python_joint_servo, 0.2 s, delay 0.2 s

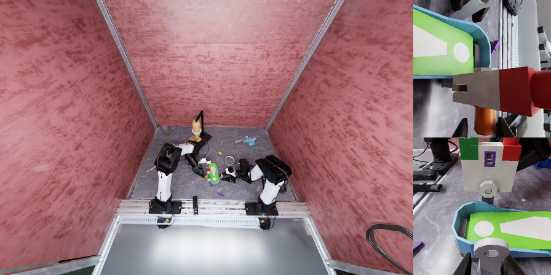R joints 21 106 20 43 -69 -41, 193 -67 42, -9 96 -26, 100 10 0, 31. L joints -24 119 73 -75 52 61, 193 73 69, -61 -59 -53, -63 -5 77, 29. Camera -130 52 873, 64 0 -77, 1 -100 1
right.servo_j([0.360, 1.855, 0.343, 0.756, -1.208, -0.717])
right.gripper.move(0.031)
left.servo_j([-0.425, 2.071, 1.277, -1.306, 0.908, 1.058])
left.gripper.move(0.029)

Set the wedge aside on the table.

right.servo_j([0.220, 1.603, 0.388, 0.095, -1.201, -1.075])
left.servo_j([-0.296, 2.013, 1.330, -1.440, 0.815, 1.107])
left.gripper.move(0.030)
